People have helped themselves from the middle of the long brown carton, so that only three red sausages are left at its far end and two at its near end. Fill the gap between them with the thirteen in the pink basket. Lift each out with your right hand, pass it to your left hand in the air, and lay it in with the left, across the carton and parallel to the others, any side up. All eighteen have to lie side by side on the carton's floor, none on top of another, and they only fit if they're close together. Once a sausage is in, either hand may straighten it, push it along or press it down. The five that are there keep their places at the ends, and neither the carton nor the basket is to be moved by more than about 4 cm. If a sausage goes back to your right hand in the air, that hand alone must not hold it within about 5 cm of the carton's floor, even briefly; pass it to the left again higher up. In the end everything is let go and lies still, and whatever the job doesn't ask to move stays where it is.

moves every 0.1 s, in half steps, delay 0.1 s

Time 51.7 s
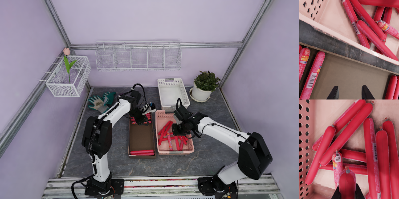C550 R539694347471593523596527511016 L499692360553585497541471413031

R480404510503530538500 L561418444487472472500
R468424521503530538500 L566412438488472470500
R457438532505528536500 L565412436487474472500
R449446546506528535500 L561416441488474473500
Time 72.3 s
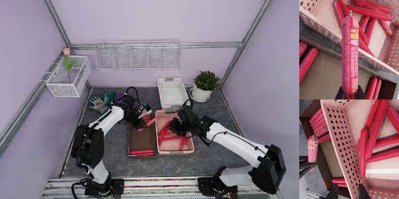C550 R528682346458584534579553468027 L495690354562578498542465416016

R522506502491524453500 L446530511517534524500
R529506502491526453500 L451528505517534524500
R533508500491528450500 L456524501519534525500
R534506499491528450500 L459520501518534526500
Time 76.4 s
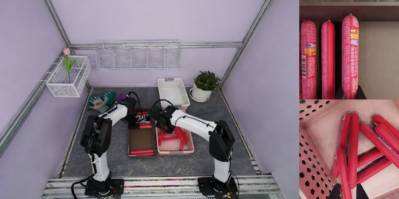C550 R525701355508596527589505455023 L483711362535594502507499400016

R483530522501480528500 L496524512
R482522519501480528500 L495520516
R485506513502484524500 L496518515
R483494512503484525500 L494518521
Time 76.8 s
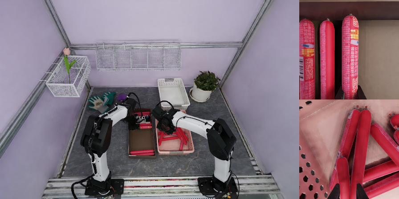C550 R525707357500597525591510461023 L483712362535594502506499400016

R485492509503484525500 L495514526
R492494504503486522500 L496512528
R496498502502490517500 L497512520
R499502502500490513500 L496514512
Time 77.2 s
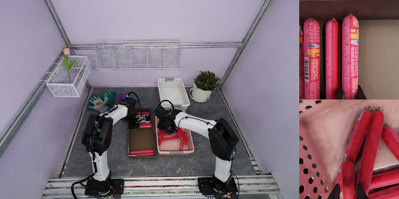C550 R524708358493596526592517465023 L483712365535594503506500400016

R501504498499492512500 L495514509
R505506496498494509500 L495514509
R508508493498496509500 L494512508
R506502495499496507500 L496506505
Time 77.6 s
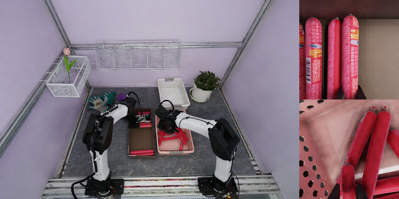C550 R524710358491596526593518467023 L483714366535594502507499400016

R501494498501496508500
R499488502501498508500
R499488502501498508500
R499488502501498508500
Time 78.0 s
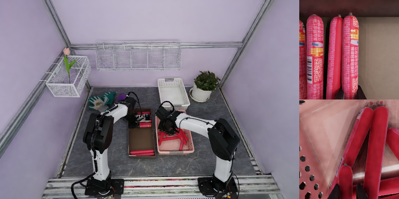C550 R525711358491596525593518467023 L483714366535594502507499400016

R499488502501498508500
R497486500502498507500
R497490500
R497496500
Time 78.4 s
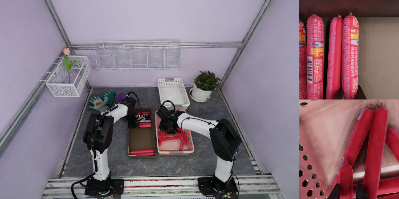C550 R525709358487596526592521468023 L483714366535594502507499400016

hold
hold
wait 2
L500500500498502499500
R501502498500500497500
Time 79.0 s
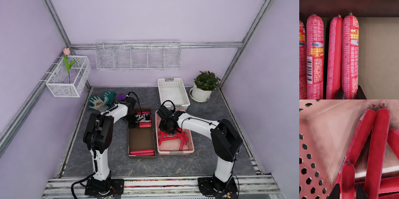C550 R524709358486596526592522468023 L483714366535594501507499400016

R499512502496500495500 L500500500498502499514
R498522503495500494500 L498500499500500500509
R497530508493500492500 L500500500500500500505
R495538509492500491500
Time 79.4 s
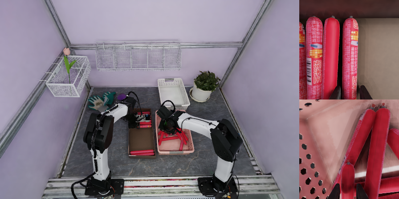C550 R524710358487596525592521468023 L483714366536593501506499400025

R497530508493500492500 L500494500
R498520506496500495500 L499486502
R500514503 L498470499
R500514503 L501456496498498499500
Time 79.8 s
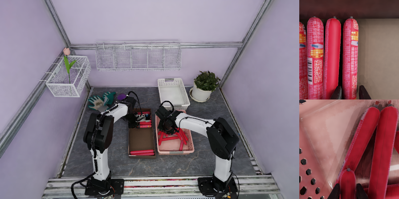C550 R524712359488596524593519468023 L483713366536593501506498400025

R500516503496500495487 L512444481492490497500
R500516503496500495487 L523434470488484493500
R502516501496500495493 L538424461481476488500
R503516500496502495494 L549418457478472486500
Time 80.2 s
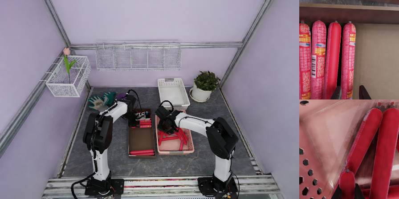C550 R523712359488596524593519468016 L484707365538593498512493401025

R506504499500502500494 L559418457475470483507
R507492498505504504494 L560422456472468483507
R510464497509510512504 L553426458473470486505
R512434497515514519500 L549430460474470488500
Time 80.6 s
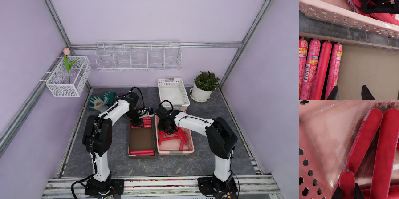C550 R524712359488596524593520468016 L493697360545589491525478406031

R514418498517516521500 L541436464479474488500
R510382503524522531500 L552422457479474488500
R508358506529528538500 L565406449478472486500
R512378501527528537500 L572398447478474486500
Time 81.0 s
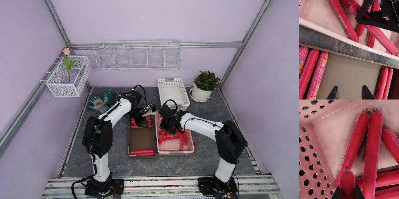C550 R526701358481593532588530463016 L499690355550586487534467412032

R512404501526528535500 L570400446480474487500
R512434501523528533500 L561408448479474488500
R508456503517522524500 L541434461483478492500
R501448508522524530500 L540446468482476491500
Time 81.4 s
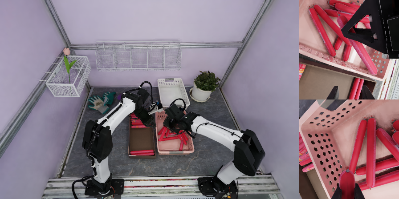C550 R528692357474587541579544457016 L510678349556581485540457419032

R495438514529526535500 L542452475480474490500
R497440513525524532500 L538458481486480489500
R496432512530526536500 L539464492485478486500
R493430509534528541500 L539472505485474483500
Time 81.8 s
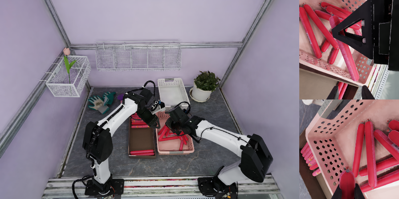C550 R529689358470580552567556452016 L514675346560578482548446431032

R495442504529522535500 L531476509490480487500
R498438503530524539500 L524488501488480486500
R498436506532526540500 L516500495487480487500
R500442500529522535500 L512504491489482489500
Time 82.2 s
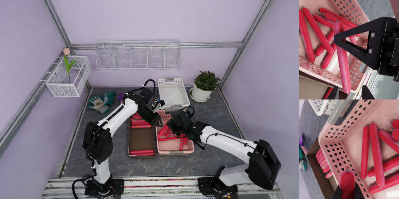C550 R531687356468572561557566451016 L517675347565574482552440439032

R497446500524518531500 L508496493493486489500
R495454504522514527500 L510484497501490488500
R498466499520512523500 L508480496503492490500
R499472494517510521500 L505486494503492490500
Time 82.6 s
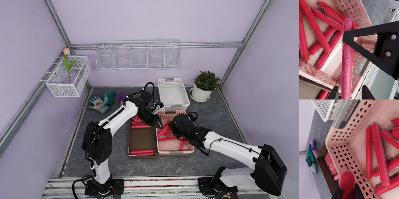C550 R531686355467566567549573452016 L517678345568571481554435447032

R498468493517510521500 L505488494503494492500
R496460499517508521500 L504488495503496492500
R493458502515506519500 L506484499505496494500
R494458505513504515500 L504484498506498495500
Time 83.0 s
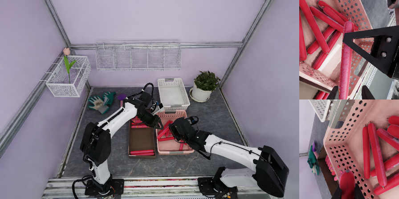C550 R532687354467564569546575453016 L518678345569570482554433448032

R495460504512504514500 L501484498506498495500
R496462502512502514500 L502484497506498495500
R496462502512502514500 L502486497505500496500
R496466502511502511500 L503490500
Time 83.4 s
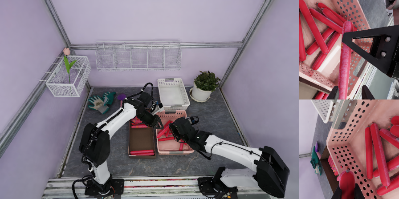C550 R532684355465561571543578454016 L518676345570569484553434448032

R496480502507502508500
R497494500
hold
R501504498
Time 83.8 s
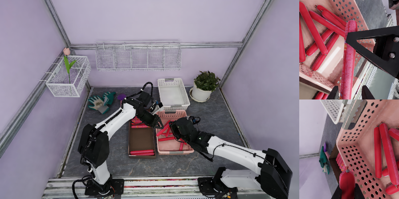C550 R531682355464557574539581456016 L518676345571569484553434447032

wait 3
L508504506506504499500
L516508512508510499500
L526520512508514499500
L537534511506518502500
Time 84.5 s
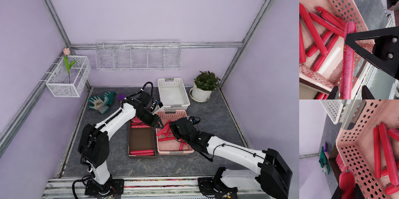C550 R531682355464557574539581456016 L519675346571569485551435444032

L538546500499518504500
L538546494496516505500
L522532494498510503500
L512518497
